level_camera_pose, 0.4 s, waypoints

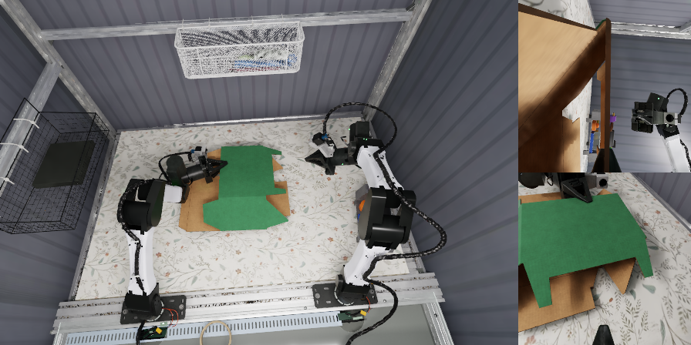R 159 789 515, -83 50 25, 28 -1 96, 0. L -146 881 559, 93 4 38, 2 -100 7, 2. Camera 962, -1 86 51, 100 1 0
R540697379417550525528499596000 L464720390593504538502400507002

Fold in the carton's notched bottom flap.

R540697379417550524527500596000 L463720385592503538502400503000
